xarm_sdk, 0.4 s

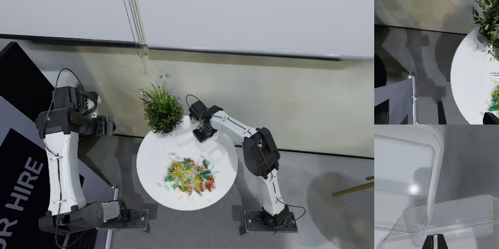R 371 -35 48, 13 7 -99, 58 -81 2, 7. L 271 352 306, 47 -1 -88, 1 -100 2, 92. Camera -106 18 924, 53 3 -84, 2 -100 -2
right.set_servo_cartesian([370.8, -35.3, 47.9, 178.9, -8.8, 35.7])
right.set_gripper_position(60)
left.set_servo_cartesian([270.7, 351.9, 306.4, 178.9, -28.3, 1.3])
left.set_gripper_position(850)

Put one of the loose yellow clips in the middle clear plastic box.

right.set_servo_cartesian([365.2, -36.4, 33.3, 179.7, -7.1, 35.6])
right.set_gripper_position(0)
left.set_servo_cartesian([270.9, 351.9, 306.5, 178.9, -28.4, 1.3])
